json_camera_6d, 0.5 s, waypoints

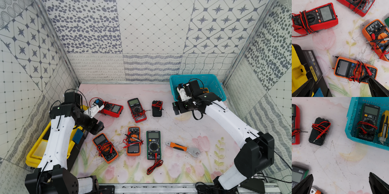R 203 52 858, -14 15 98, 95 -25 18, 93. L -259 136 785, 23 31 92, 83 44 -35, 92. Camera 889, 1 -63 -78
{"right": {"position": [0.203, 0.052, 0.858], "rotation": [-0.275, -0.956, 0.102, 0.950, -0.255, 0.178], "gripper": 0.093}, "left": {"position": [-0.259, 0.136, 0.785], "rotation": [0.513, -0.844, 0.159, 0.828, 0.437, -0.351], "gripper": 0.092}}

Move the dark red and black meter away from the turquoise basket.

{"right": {"position": [0.204, 0.073, 0.863], "rotation": [-0.300, -0.947, 0.111, 0.938, -0.272, 0.214], "gripper": 0.093}, "left": {"position": [-0.259, 0.136, 0.785], "rotation": [0.519, -0.841, 0.154, 0.823, 0.443, -0.356], "gripper": 0.093}}
